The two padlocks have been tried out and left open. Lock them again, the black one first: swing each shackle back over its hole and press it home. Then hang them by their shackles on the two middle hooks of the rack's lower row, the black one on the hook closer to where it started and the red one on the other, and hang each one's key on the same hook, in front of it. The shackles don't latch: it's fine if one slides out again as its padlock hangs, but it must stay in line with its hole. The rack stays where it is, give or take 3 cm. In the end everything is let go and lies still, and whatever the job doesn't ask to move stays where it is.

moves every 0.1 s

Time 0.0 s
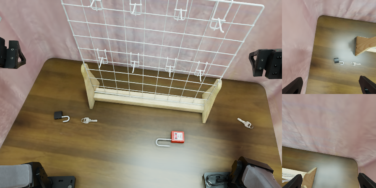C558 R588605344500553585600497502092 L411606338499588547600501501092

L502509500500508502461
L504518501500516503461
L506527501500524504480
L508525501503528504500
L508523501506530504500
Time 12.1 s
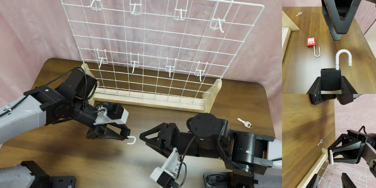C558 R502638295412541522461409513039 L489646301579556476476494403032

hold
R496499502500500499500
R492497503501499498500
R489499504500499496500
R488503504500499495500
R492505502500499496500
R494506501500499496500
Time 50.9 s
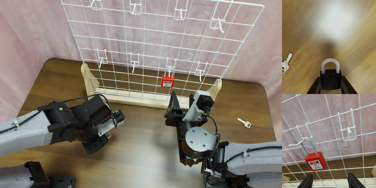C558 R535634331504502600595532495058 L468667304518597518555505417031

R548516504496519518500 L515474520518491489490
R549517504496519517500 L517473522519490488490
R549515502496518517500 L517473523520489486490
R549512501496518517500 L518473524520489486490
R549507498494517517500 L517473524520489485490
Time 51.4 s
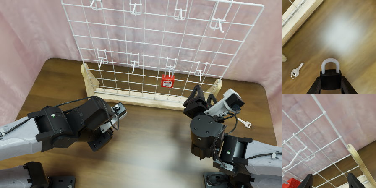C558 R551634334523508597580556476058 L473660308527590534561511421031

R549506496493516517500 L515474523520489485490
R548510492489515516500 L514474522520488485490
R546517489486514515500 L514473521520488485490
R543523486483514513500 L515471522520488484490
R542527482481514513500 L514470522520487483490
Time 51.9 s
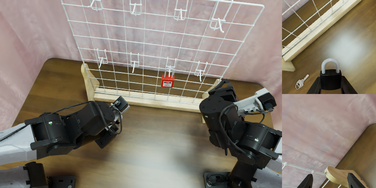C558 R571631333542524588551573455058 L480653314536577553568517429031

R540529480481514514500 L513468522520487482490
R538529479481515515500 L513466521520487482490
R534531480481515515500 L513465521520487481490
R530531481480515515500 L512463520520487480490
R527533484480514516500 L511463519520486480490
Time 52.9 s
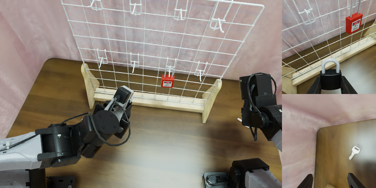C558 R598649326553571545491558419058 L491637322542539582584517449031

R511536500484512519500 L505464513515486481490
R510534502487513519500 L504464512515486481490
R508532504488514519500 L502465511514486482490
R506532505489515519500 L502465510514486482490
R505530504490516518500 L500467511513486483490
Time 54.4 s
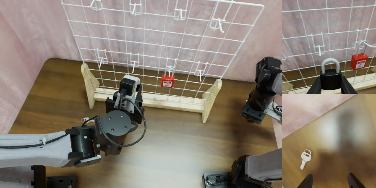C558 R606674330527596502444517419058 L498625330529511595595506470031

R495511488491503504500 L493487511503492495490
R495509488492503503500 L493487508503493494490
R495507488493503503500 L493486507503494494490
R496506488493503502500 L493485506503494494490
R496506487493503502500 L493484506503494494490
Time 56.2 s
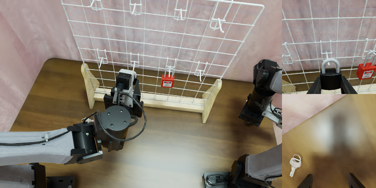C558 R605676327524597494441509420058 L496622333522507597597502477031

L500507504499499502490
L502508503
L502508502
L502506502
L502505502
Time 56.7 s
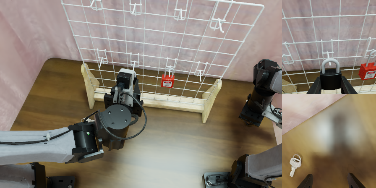C558 R605676327524597494441509420058 L495623334521508597598503478031

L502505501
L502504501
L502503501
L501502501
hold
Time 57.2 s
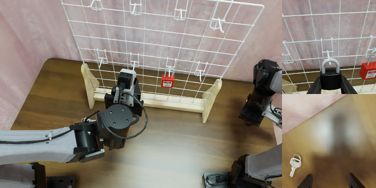C558 R605676327524597494441509420058 L496624334521508597598504479031

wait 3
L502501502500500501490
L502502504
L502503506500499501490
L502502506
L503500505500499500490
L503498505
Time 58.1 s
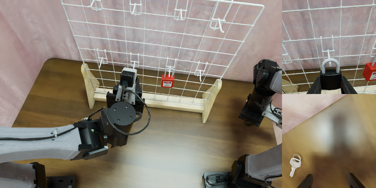C558 R605676327524597494441509420058 L496626337518509598598506481031

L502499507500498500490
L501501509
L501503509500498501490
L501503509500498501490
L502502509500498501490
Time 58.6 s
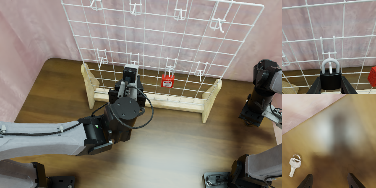C558 R605676327524597494441509420058 L496627340515510598598507484031

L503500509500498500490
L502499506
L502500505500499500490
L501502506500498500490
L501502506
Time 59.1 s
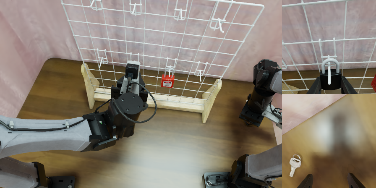C558 R605676327524597494441509420058 L497627343512511599599508487031

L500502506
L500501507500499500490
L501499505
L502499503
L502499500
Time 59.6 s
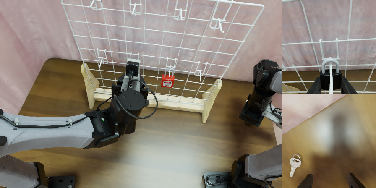C558 R605676327524597494441509420058 L496628345510511599599509489031

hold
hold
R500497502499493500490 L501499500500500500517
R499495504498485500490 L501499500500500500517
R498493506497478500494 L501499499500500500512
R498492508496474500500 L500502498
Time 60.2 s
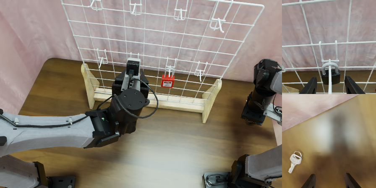C558 R605675327524597495451508413048 L497627346510510599599508489047

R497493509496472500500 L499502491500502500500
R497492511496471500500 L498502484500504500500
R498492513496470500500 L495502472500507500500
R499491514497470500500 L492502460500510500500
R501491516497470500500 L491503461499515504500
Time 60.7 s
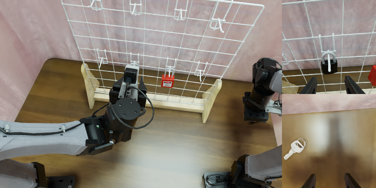C558 R604675328525597496480501402048 L496628340515511598598508484047

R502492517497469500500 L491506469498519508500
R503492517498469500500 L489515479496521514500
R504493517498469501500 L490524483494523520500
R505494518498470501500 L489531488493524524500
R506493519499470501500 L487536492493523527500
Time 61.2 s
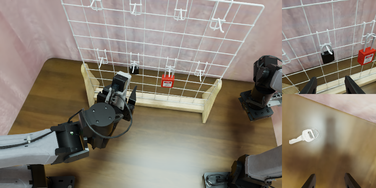C558 R604674330523597500520495402048 L492628333538516591591515460047

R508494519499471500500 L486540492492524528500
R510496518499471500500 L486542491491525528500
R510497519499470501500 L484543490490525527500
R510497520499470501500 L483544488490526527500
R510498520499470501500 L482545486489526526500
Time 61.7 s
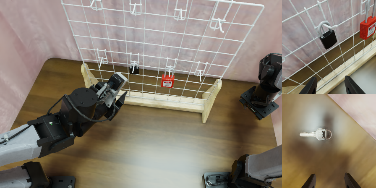C558 R605673332521598503550491414048 L485635335549533580575530442047

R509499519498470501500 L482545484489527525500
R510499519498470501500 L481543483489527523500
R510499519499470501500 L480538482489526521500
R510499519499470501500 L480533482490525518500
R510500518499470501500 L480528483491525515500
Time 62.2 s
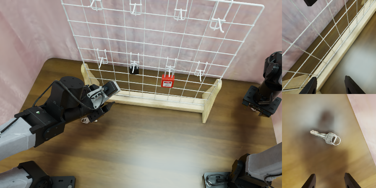C558 R608673334518598504580488441048 L474649335554558561549537421047

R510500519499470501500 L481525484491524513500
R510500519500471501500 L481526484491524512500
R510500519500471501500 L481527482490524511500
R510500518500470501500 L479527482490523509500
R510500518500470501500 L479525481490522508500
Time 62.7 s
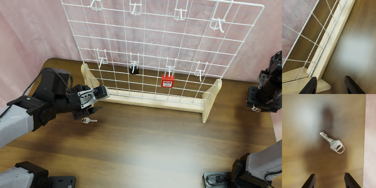C558 R610673336514599506595488472048 L463658336555571544528534410047

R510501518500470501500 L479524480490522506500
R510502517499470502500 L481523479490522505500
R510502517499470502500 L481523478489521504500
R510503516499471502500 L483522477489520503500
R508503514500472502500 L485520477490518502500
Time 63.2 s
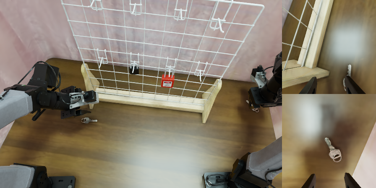C558 R613674339511599507599488508048 L452666336554579528510527404047

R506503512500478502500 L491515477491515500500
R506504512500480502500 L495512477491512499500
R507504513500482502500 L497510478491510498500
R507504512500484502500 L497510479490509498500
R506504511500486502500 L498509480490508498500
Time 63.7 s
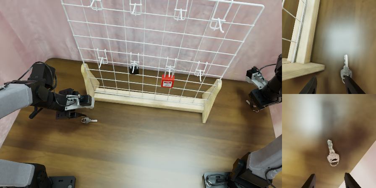C558 R615675340509599507594489531048 L448671335554582519500523403047

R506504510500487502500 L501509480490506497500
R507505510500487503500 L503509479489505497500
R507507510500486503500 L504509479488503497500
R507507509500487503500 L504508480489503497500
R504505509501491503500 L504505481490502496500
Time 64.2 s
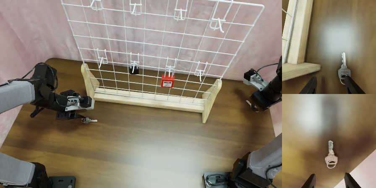C558 R616676340507600506589491545048 L448674334554583515498519402047

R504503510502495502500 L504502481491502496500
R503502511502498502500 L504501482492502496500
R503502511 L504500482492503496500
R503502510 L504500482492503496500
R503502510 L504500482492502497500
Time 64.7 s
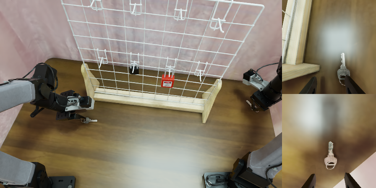C558 R617676341506600506587491549048 L448675334555582513498517402047

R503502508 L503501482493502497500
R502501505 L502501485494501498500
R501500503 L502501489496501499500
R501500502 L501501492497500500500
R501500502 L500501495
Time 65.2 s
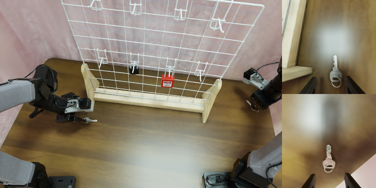C558 R617677342504600507587493549048 L449675330557582508497512401047

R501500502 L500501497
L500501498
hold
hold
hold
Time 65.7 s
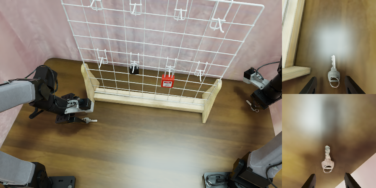C558 R617677343505600508587492549048 L449675330557582507497511401047

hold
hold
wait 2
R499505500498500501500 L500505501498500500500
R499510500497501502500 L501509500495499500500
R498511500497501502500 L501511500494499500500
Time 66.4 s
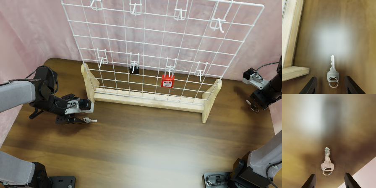C558 R617679343504600506587494549048 L449676329557582506497509400047

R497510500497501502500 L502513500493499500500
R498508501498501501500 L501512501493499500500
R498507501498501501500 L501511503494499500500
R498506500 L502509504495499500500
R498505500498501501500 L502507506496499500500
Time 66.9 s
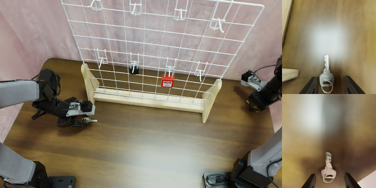C558 R617682343502600503587497549048 L448680327557582499497501400047

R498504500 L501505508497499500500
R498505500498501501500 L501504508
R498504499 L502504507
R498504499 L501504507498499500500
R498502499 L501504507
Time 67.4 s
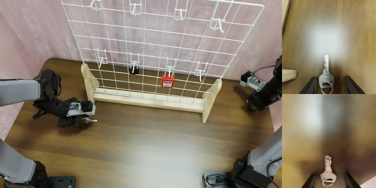C558 R617683343501600501587498549048 L448681327557582498497499400047

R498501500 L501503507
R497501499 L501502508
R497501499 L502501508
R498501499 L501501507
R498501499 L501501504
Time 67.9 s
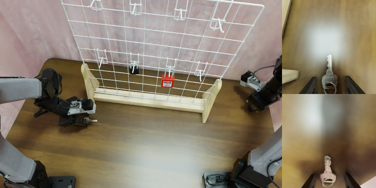C558 R617684343501600501588498548048 L449682328557582497498498400047

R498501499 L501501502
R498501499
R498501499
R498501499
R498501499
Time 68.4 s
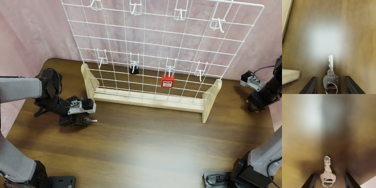C558 R617684343501600502588498547048 L449682329557582497498498400047

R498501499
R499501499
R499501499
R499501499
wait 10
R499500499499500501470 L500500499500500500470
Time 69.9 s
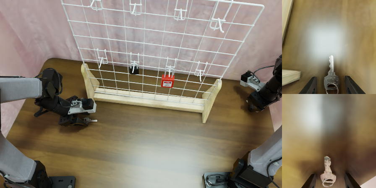C558 R617684343502600501588498548041 L449682329557582498498498400040

R499499499499500501470 L500500499500500500470
R498499498499500501484 L499500499500500500485
R498499497499500501494 L499500499499500500493
R498499497499500501494 L499500499499500500493
R498499497499500501494 L499500499499500500493
R498499497499500501504 L499500499499500500504
R498499497
R498499497 L499500499500500500490
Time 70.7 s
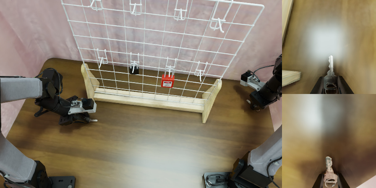C558 R617684344502600501588498548024 L449682329557582498498498400024

R498499497
R498499497 L499500499499500500504
R498500497
hold
hold
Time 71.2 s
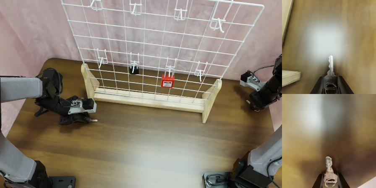C558 R617684343501600501588499548024 L449682329557582497498498400024

hold
L500496499
L500492498
L500483499
L500475503
L504467504508505503500
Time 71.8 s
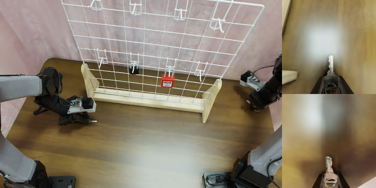C558 R617684343501600501588499548024 L449680328557582494498493400024

L508462504513510506500
L512460502516515510500
L516461500517518512500
L516462499517518513500
L515463498518518514500
